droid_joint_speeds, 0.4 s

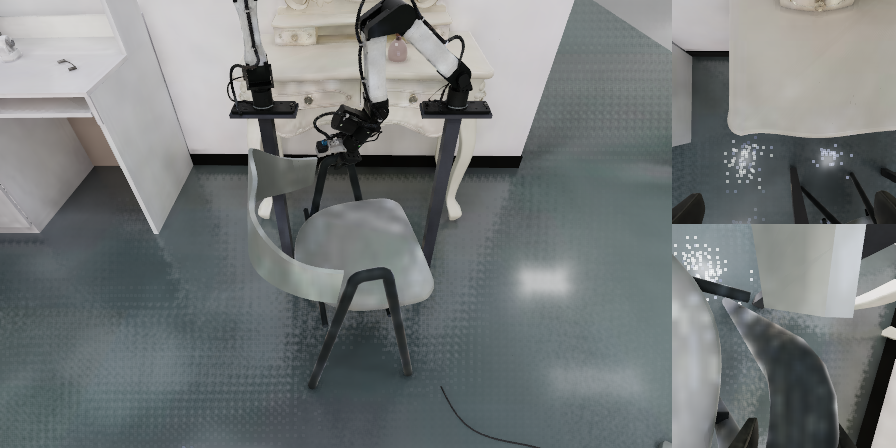R joints 107 138 44 34 19 -17, -59 75 -147, 17 54 -82, 84 36 41, 37. L joints 14 77 99 -83 6 11, 279 348 320, 49 1 -87, 1 -100 0, 94. Camera -1133 -3 597, 72 6 -69, 5 -100 -3

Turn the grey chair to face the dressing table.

[-0.02, 0.03, 0.09, -0.03, -0.07, -0.12, 1.00, 0.00, 0.00, 0.00, 0.00, 0.00, 0.00, 0.00]
